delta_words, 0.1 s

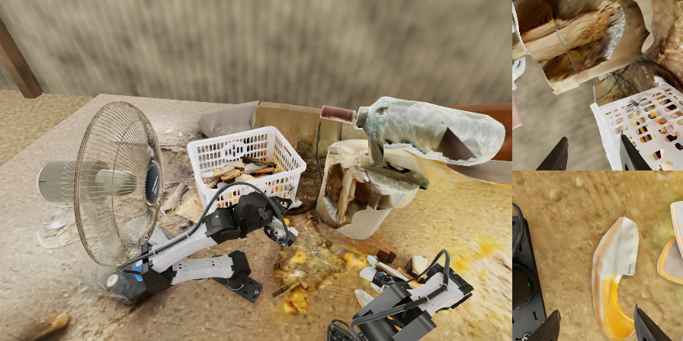R 411 860 307, -30 93 19, 64 5 77, 61. L 100 665 559, 73 29 61, -38 93 1, 42. Camera 951, 0 67 74, 100 0 0

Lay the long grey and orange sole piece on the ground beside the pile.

R right 7 up 20 away 4 tipaway 1 tipright 2 open 1 L right 0 close 1
